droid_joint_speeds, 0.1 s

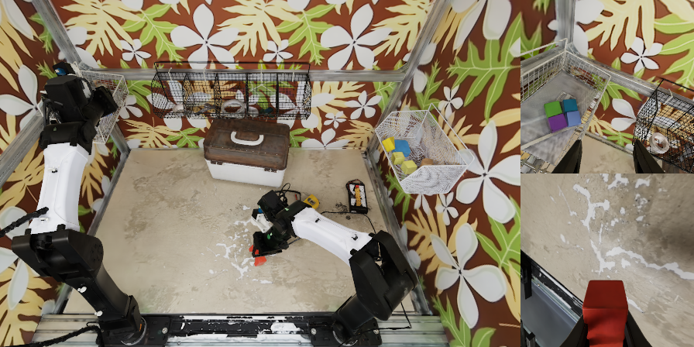R joints 37 91 60 -47 -25 18, 201 -55 100, -13 46 -88, 34 -81 -47, 29. L joints 9 103 118 -29 -4 -17, 528 400 452, 94 22 -25, 29 -92 26, 44. Camera -108 -60 898, 62 0 -78, 0 -100 0

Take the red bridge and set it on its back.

[-0.11, -0.05, -0.11, 0.18, -0.20, 0.06, 1.00, 0.04, -0.40, -0.61, 0.29, 0.37, 0.05, 0.54]
